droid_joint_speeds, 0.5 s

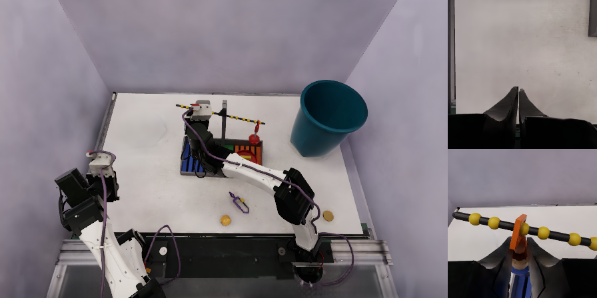R joints 56 117 96 18 46 12, 429 114 278, 99 17 -3, 16 -97 -18, 15. L joints 36 41 51 -57 27 26, 186 366 202, 76 0 -65, 0 -100 0, 0. Camera -116 20 987, 49 -2 -87, 0 -100 2

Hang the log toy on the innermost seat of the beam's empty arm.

[-0.04, -0.11, -0.09, -0.16, -0.05, 0.09, 1.00, 0.00, 0.00, 0.00, 0.00, 0.00, 0.00, 1.00]
